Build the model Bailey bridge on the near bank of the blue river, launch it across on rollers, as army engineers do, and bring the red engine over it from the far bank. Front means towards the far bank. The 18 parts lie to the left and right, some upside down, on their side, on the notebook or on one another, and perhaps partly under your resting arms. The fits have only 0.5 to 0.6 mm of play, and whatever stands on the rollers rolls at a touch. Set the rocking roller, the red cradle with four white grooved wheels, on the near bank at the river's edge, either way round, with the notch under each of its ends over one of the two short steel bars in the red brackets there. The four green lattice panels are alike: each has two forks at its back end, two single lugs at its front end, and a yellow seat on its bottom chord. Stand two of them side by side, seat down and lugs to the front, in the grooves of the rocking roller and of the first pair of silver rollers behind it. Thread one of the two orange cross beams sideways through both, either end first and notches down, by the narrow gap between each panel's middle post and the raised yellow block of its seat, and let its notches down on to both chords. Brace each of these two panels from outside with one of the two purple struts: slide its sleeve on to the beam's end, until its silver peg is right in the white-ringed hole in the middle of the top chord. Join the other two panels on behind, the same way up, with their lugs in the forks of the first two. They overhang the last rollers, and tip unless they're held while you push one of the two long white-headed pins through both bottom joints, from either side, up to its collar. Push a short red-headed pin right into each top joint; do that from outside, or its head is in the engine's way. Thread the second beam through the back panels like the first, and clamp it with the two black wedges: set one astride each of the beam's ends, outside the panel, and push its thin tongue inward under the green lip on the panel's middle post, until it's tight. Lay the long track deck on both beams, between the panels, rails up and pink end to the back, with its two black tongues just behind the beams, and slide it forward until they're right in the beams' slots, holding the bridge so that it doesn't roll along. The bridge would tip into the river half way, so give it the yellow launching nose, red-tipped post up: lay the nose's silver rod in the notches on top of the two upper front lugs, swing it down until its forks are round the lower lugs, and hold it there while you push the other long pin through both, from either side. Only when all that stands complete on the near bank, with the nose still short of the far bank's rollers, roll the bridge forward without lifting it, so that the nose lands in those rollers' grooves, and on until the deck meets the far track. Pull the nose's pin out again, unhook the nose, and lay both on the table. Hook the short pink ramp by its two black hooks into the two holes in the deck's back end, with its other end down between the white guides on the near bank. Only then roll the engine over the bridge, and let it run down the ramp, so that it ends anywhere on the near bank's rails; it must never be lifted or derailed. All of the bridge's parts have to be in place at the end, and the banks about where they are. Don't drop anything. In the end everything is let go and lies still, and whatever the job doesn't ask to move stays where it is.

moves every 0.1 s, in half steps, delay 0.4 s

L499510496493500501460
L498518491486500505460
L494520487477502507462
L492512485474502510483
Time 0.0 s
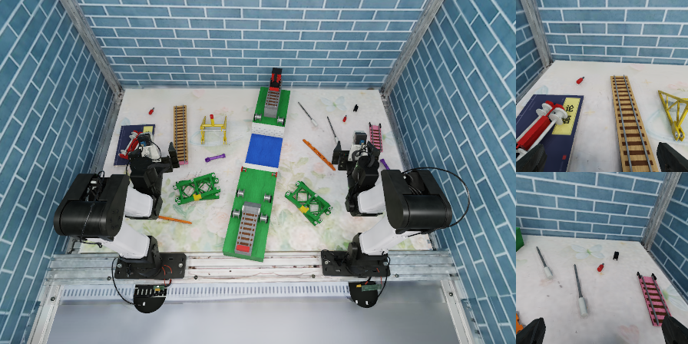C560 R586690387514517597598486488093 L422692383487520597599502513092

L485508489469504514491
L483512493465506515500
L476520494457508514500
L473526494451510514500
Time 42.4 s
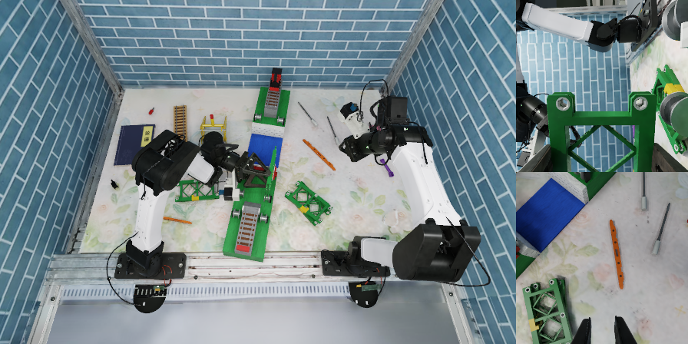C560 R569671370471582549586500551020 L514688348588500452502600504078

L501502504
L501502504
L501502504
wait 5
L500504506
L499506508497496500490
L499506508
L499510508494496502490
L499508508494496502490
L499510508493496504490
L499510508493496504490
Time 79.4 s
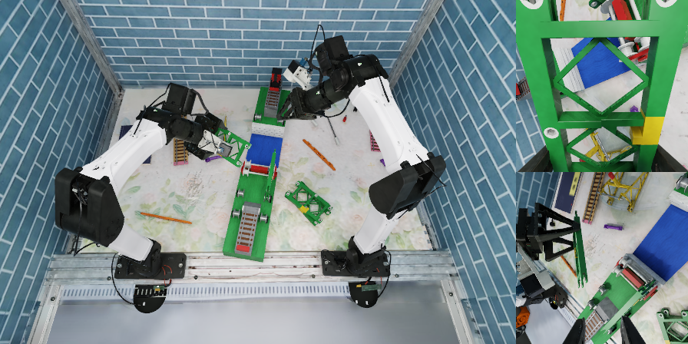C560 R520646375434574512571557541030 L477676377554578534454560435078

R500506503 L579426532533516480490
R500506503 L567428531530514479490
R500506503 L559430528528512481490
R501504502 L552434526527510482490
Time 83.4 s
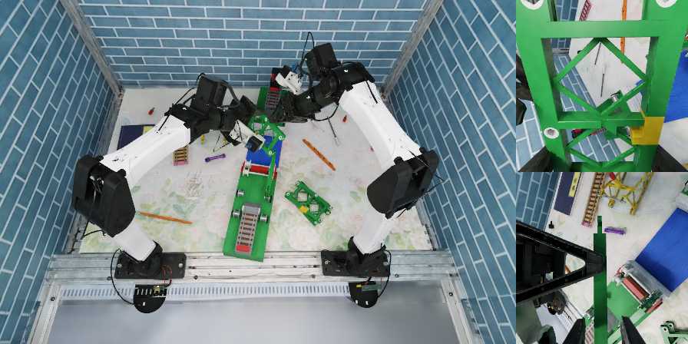C560 R515652377433573511570558541030 L504663382572558538453581464078

R489512496
R492512497
R494508500498500501470
R498504501498500501470
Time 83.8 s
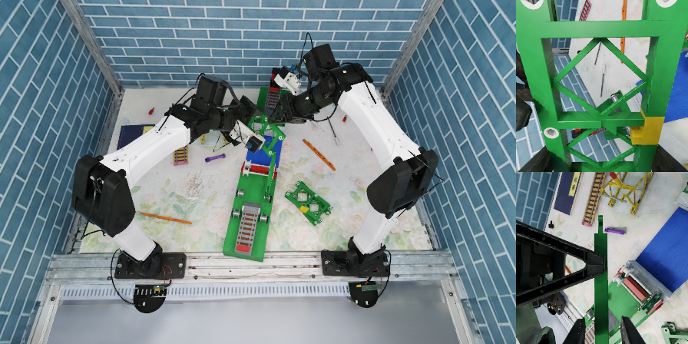C560 R515653377433573511570558541030 L504663382572558538453581464078

R498500501500500500489
R498500501501500502490
R498500501501500502490
hold
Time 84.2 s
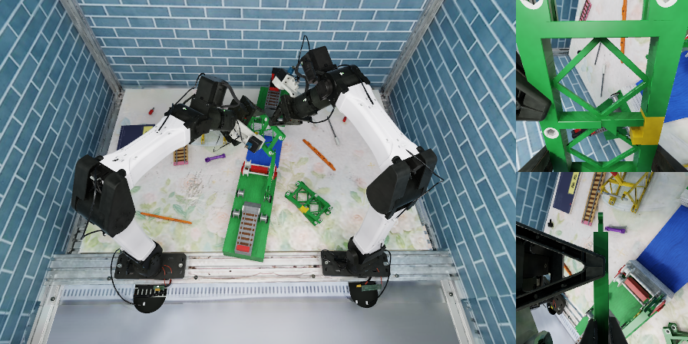C560 R514654376433573510570558541011 L504663382572558538453581464078

hold
hold
hold
hold
hold
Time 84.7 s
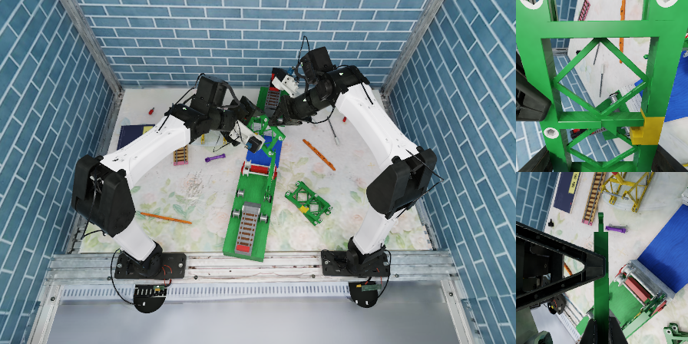C560 R514655376433573510570559541011 L504663382571559538453580464078

L501496502
L503496500
L503496500
L503496500
L503496500
L503496500
L503496500
L503496500500502497515
L503496500500502497515
L502496499500502497514
R500496494 L497506497
R501496492 L495510494
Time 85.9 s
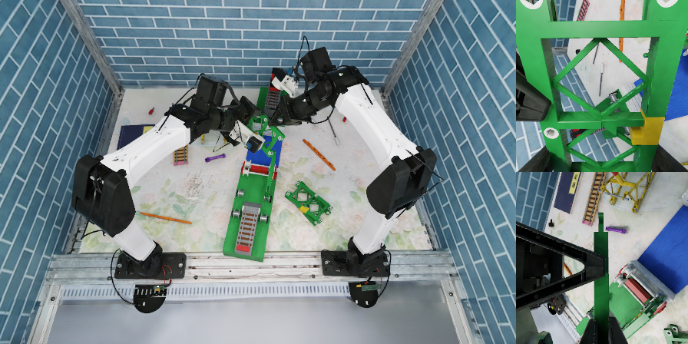C560 R513655377432573510570559541011 L504663382571559539453580464078

R502496493 L495510494
R502496493 L492512494495500504500
R502496493 L489514494494500505500
R502496493 L484512490494498505500
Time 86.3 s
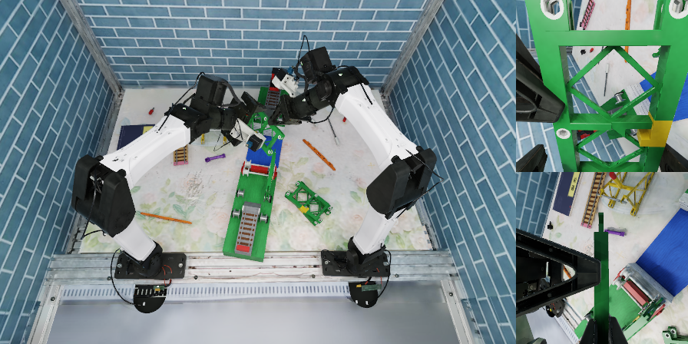C560 R513655377433573511570558541011 L505662383572557539454582465092

R500496494 L478508490494498505500
R500496494 L469498482495498507500
R500494497 L463492476495500507500
R499494498 L462486478497500505500
R499494498 L456474477501498504500
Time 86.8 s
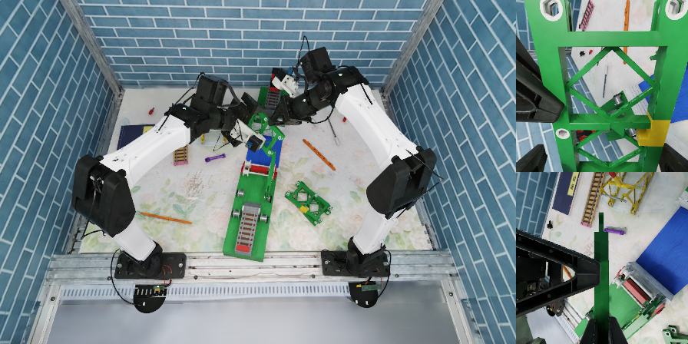C560 R514655377433573511570558541011 L505662382573557538454582465092

R499494498 L451464477503498503500
R499494498 L459472480
R499494498 L468484485
R499494498 L482498489
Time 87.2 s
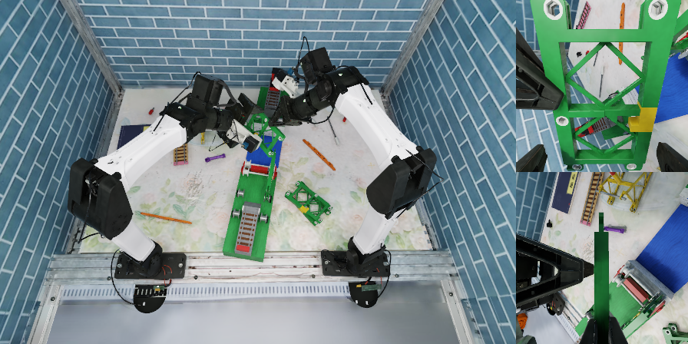C560 R514655377433574510570558540011 L502661380572559537453580463092

L485504492
L486504493
L486502496
L488500495
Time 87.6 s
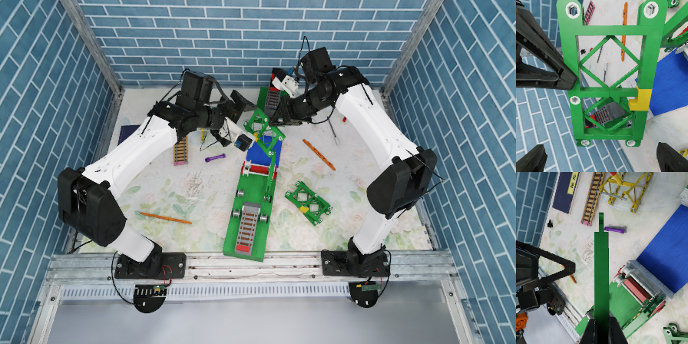C560 R514655376433573510570559541011 L498656378572558538454581464092

L490500498
L493498498
hold
L497504503
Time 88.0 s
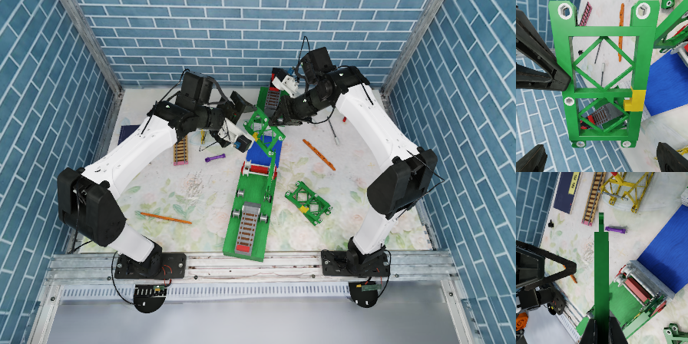C560 R514655376433573510570559541011 L497657378572559537453580463092

L498504501
L500504503
L500504503
L500504503
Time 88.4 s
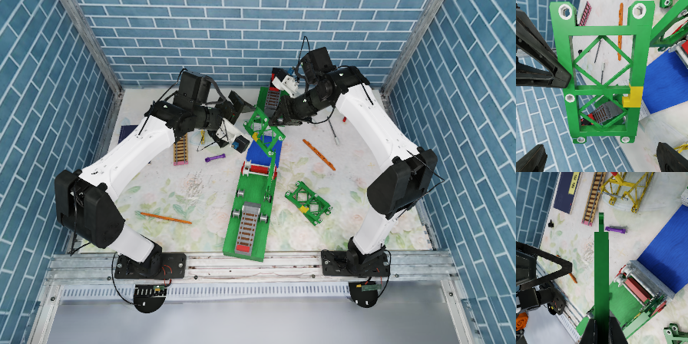C560 R514655376433573510570559541011 L496656377572559538453580464092

L500504503
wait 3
R514502498495502494490 L488506495494498500460
R530502495489506488490 L477510489489496502460
R547494493484512479490 L447514482480488504460
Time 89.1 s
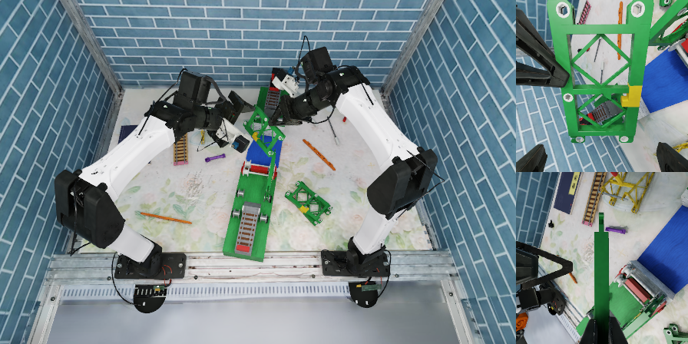C560 R514654376433573510570559541011 L496656378571559538453580464092

R561498494479518470490 L426514477473484505480
R555512499479518470490 L439508476476486503490
R548526500477524464490 L438518477471482504500
R540532497474530459490 L439528479466480503500
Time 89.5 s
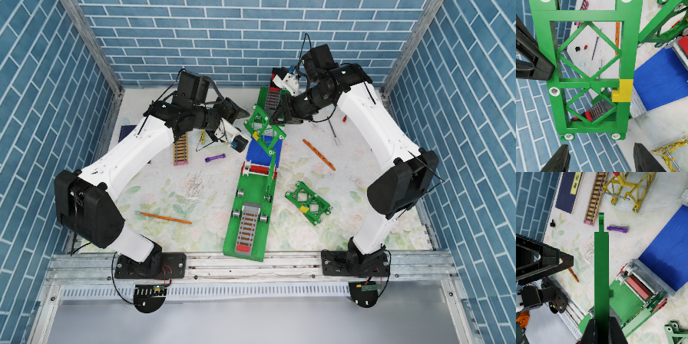C560 R514651375433573510570559541011 L494657378570561538453579461049

R533532501478528463490 L452526481470482502500
R517524504487532464490 L447530488469478504500
R507524505493538461490 L448538489466476503500
R485522508500544460490 L442550495461468504500
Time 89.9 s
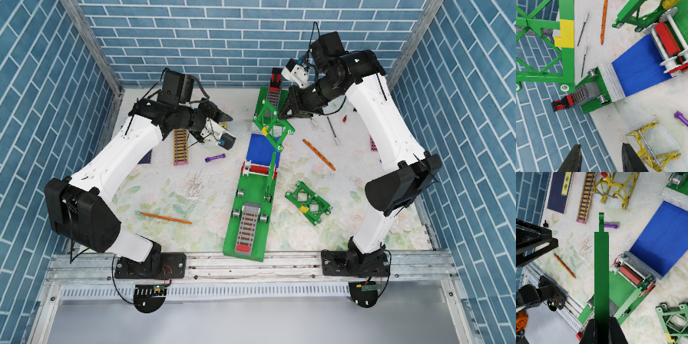C560 R520645374440579513578553535011 L483659377563567539455573449034

R477526507504550462490 L439562503458464507500
R475542495505556461490 L449574505455462510500
R475554490506558458490 L453584507454462511500
R477570483507558457490 L458582507457462511500
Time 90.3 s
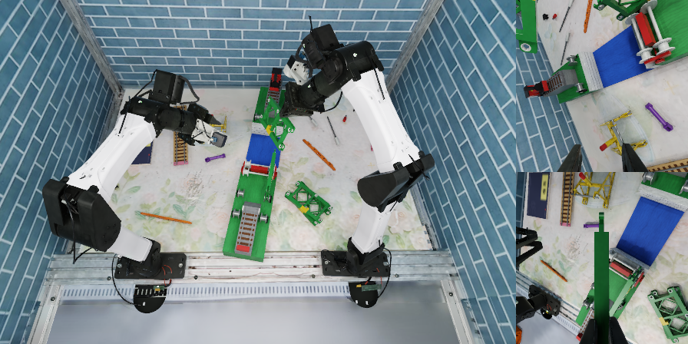C560 R520642373453586519587542526011 L474663376558573536460564434034

R480582480510556457490 L461576510460462511500
R496578495507548462490 L471556507468470509500
R493576504513544470490 L478552508471470509500
R485576508519540473490 L482548510474470510500
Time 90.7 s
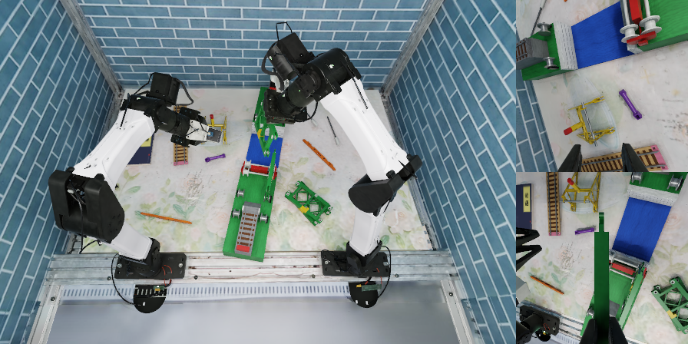C560 R511642367468590530595530513011 L466673378548582531471548417034

R483580505520536472490 L486546512475472508500
R470576502524530479490 L489554512474470510500
R464578510525528483490 L493560514472468511500
R472578517522526483490 L496552511475472511500
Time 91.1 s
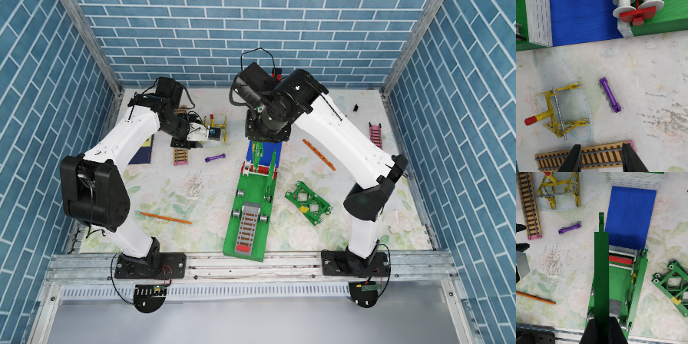C560 R506650360486592535599516499011 L461683379539589525482533407034

R473576518521522484490 L503560513472468514500
R476578518521520484490 L510566515471466515500
R485574519518516484490 L523570517469464516500
R490566519517514486490 L527566513472466517500
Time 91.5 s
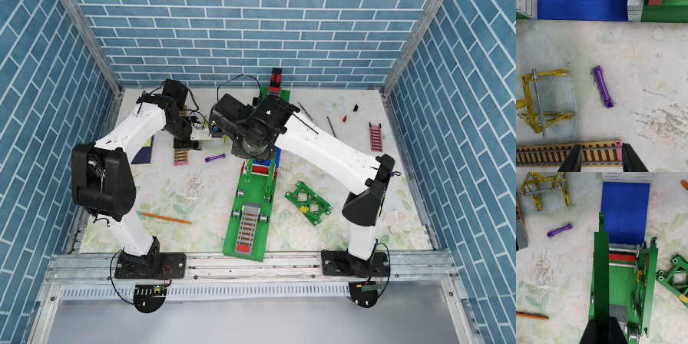C560 R500659355495591542599510491011 L459691382531593519495522403034

R497554521515514487490 L524552506476470513500
R503548521514512485490 L525536502482476510500
R507546520511510485490 L521528500484480509500
R511550519510508484490 L523524499487486509500
